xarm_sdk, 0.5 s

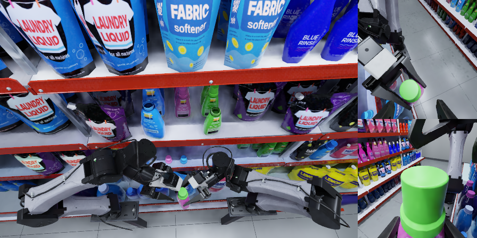R 5 1 243, -50 86 -6, 86 51 1, 50. L 9 27 333, -29 -73 -62, -93 37 0, 53. Camera -136 -3 969, 54 1 -84, -3 -100 -3
right.set_servo_cartesian([4.8, 1.0, 243.1, 171.5, -86.3, 128.9])
right.set_gripper_position(465)
left.set_servo_cartesian([8.8, 27.3, 332.5, -179.9, -52.0, -111.7])
left.set_gripper_position(488)

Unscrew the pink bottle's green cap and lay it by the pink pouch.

right.set_servo_cartesian([5.4, 1.1, 241.8, 178.7, -86.0, 121.5])
right.set_gripper_position(77)
left.set_servo_cartesian([9.2, 2.7, 304.5, -181.4, -50.1, -108.8])
left.set_gripper_position(493)
